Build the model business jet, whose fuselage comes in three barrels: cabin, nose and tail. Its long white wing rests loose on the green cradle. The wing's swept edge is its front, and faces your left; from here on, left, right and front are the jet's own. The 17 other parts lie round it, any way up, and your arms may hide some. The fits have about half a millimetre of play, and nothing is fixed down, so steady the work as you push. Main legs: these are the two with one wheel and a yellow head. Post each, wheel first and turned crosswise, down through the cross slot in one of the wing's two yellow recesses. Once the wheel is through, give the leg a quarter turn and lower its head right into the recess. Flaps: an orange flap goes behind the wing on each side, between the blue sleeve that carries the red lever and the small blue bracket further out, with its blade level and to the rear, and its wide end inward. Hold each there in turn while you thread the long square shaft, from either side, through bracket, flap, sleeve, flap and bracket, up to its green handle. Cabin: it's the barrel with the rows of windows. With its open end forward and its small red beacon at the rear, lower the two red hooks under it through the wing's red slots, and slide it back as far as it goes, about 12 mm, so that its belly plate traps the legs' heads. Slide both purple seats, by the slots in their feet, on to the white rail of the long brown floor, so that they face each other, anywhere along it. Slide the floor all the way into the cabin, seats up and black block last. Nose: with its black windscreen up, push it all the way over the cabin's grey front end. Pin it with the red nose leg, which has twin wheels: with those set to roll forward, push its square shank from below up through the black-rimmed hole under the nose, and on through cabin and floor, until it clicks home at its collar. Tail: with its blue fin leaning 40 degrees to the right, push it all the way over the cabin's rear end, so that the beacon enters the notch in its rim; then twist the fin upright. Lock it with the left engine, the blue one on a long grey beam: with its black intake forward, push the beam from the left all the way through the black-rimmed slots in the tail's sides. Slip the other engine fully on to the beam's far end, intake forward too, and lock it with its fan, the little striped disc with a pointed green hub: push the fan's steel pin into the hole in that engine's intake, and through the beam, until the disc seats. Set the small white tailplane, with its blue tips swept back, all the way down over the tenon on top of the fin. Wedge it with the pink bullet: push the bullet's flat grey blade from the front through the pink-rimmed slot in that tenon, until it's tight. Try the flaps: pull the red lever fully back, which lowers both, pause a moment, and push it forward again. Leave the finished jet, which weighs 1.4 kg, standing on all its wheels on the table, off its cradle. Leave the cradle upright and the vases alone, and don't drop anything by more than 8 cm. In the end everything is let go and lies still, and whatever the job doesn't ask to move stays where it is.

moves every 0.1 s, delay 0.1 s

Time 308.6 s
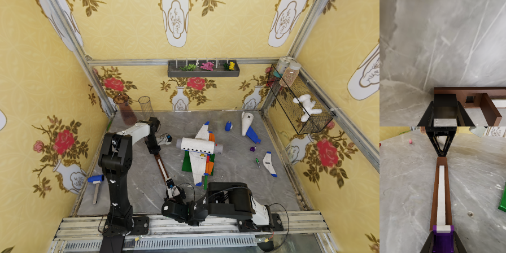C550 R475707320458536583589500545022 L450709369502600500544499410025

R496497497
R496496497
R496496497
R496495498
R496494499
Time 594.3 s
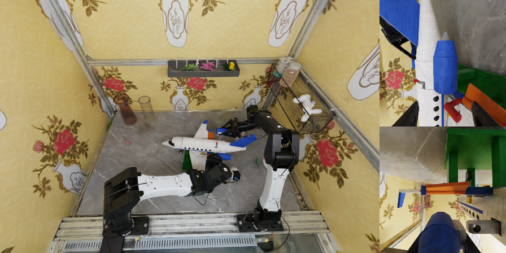C550 R548675384412547509490501401043 L535674339533550580493586450062

R500503497 L511503513
R500502498 L512498513502502497500
R500502498 L512497513502501497500
R500501499 L511497514502501497500
L512495513501501497500
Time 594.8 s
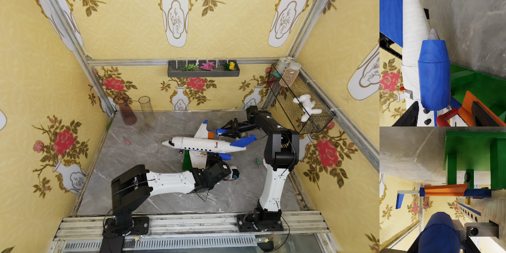C550 R548676384412547509491501400043 L536679342533550580492586449062

L512493512502502497500
L512493512501502497500
L511495512501502497500
L512495512501501497500
L511493510502501497500
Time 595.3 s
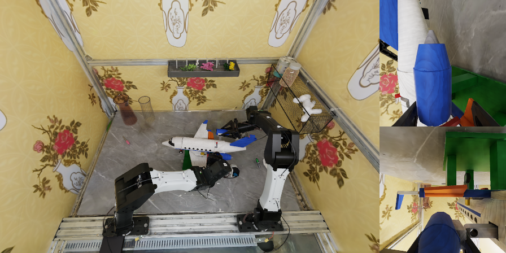C550 R548676384412547509491501400043 L537680345533550580492586449062

L510492507502501497500
L508491506502502497500
L507490506502501497500
L507491505
L506491505
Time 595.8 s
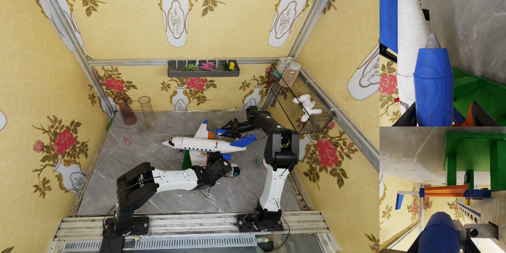C550 R548676384412547509491501400043 L538680346534549580493586450062

L506492505501501498460
L504495504501501499460
L502498502500501500478
L502500500500501500487
L501500500500500500487
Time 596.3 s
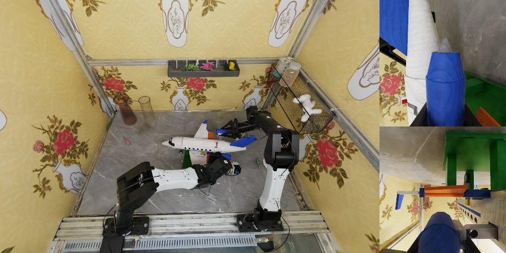C550 R548676384412547509490501400043 L539678347534548581494587451036

L501500500500500500486
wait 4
R501499499
R502499499500501500490
R502499499
R502498499
R501496499
R501495499
R500495499
R500495499
R500495499
R500495499
R500496500
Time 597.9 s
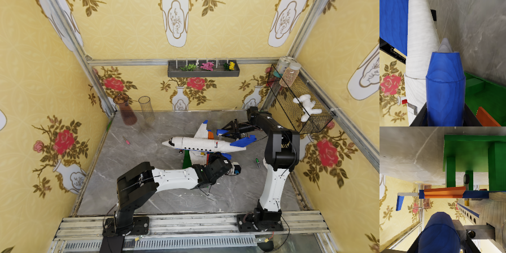C550 R549676383412547509490501401043 L539678347534548581494587451036

R500498500
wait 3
R500500499
hold
R499500498
R497500497
R497500497
R498499498
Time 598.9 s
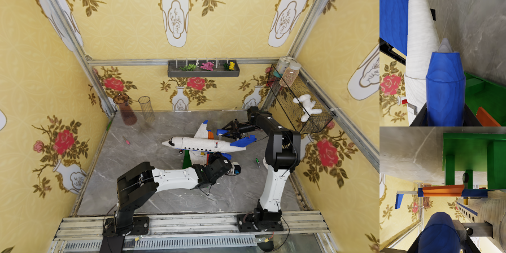C550 R549676383412547510490501401043 L539678347534548581494587451036

R498499499
R498500498
R498500498
R498500497
R498500497
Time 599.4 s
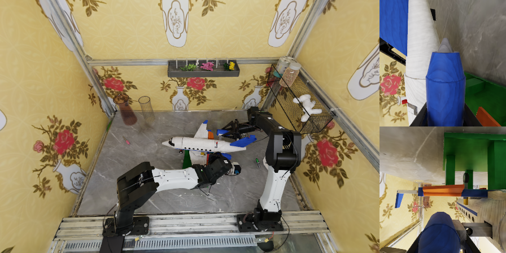C550 R549676383412547510490503401043 L539678347534548581494587451036

R498500496
R498500496
R497500495
R498501495
R498501495
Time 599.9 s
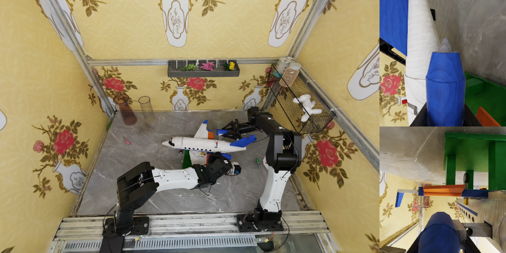C550 R549676383412547511489504401043 L539678347534548581494587451036

R498501496
R498501495497500500490
R498501496
R498500496
R498501496
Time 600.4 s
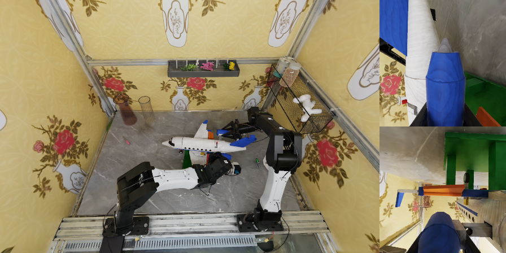C550 R549676382412547511489504401043 L539678347534548581494587451036

R498500496
R499501496
R499500496
R499501496
R499501497
R499501497
R500501497
R502500501
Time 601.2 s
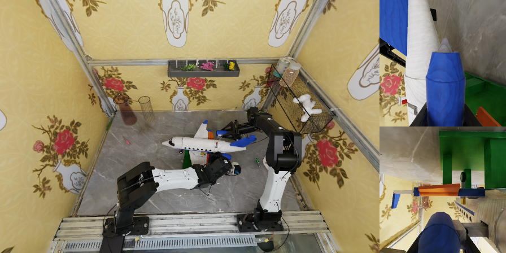C550 R548676380412547508489497401043 L539678347534548581494587451036

R502500507504501500490
R502499509505501499490
R502500509505500499490
R502499508505500500490
R502500507504500500490
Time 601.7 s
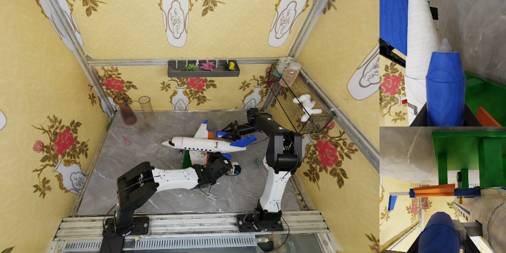C550 R548676380412547508490498401043 L539678347534548581494587451036

R501500506503500500490
R500500504
R500500503
R500500502
R500500502
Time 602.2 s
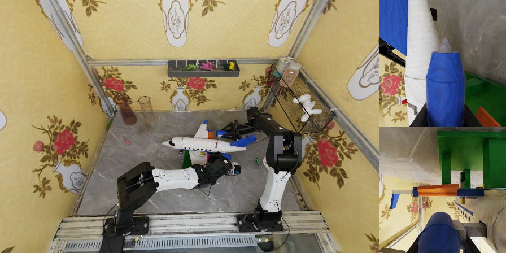C550 R548676381412547510490501401043 L539678347534548581494587451036

hold
hold
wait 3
R500501500500500500508
hold
R500501498
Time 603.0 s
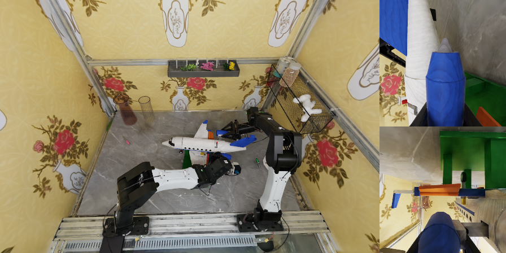C550 R548676381412547510490502401044 L539678347534548581494587451036

R499501497
R499501497
R499501496
R500501495
R500501495
R499501493
R499502492
R499502492
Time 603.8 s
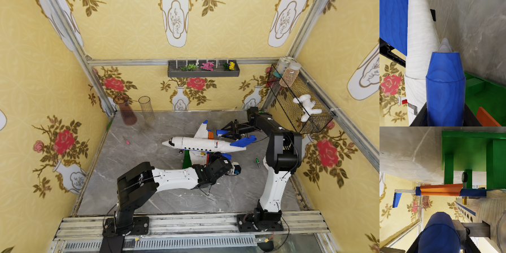C550 R548676382412547510490503401044 L539678347534548581494587451036

R500501492
R500501492
R500501492
R500501492
R500501492
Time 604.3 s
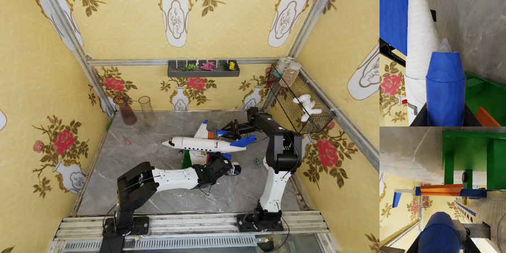C550 R548676381412546511490504401044 L539678347534548581494587451036

R500501493
R500501496
R501501498
hold
hold
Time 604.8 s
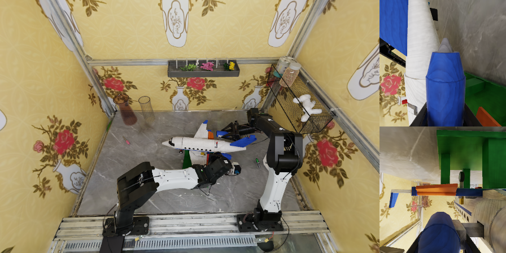C550 R548676380412546510490502401044 L539678347534548581494587451036

hold
hold
R501501499
R501501499
R500501498
R500501498
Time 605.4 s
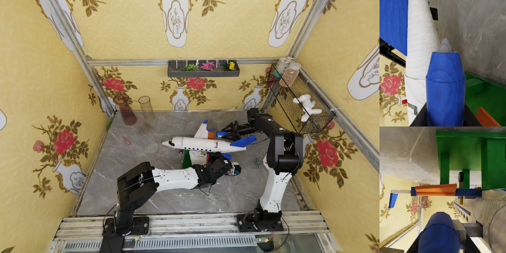C550 R548676379412547510490502401044 L539678347534548581494587451036

R500501498
hold
R500501499
R500501499
hold
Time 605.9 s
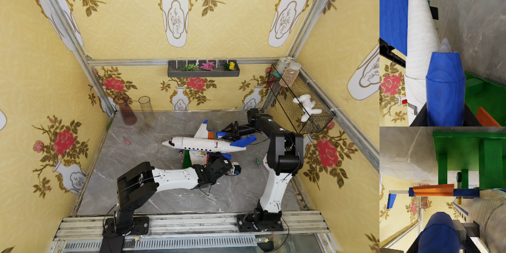C550 R547676378412547510489501401044 L539678347534548581494587451036

hold
hold
hold
R500501501501500500519
R500501501501500500519
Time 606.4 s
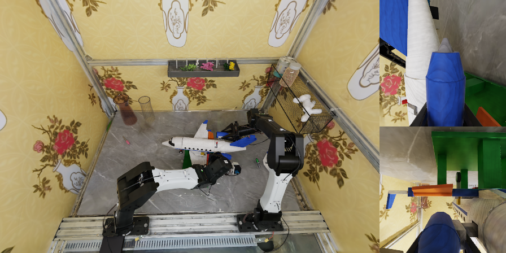C550 R548676378412547510489501401050 L539678347534548581494587451036

R500500501501500501512
R500498502
R503492503503501501500
R506487505505502501500
R508480504507502501500
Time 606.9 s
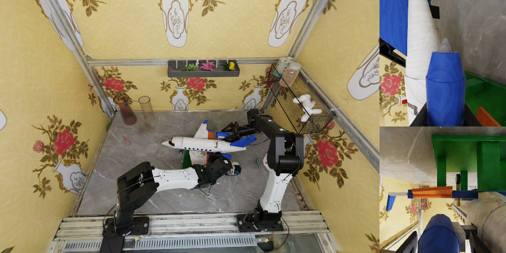C550 R548676378413548511489502401062 L539678347534548581494587451036

R510476503507503501500
R506477504505502498460
R501479505503501495460
R496485509499499491460
R494489511497499489477
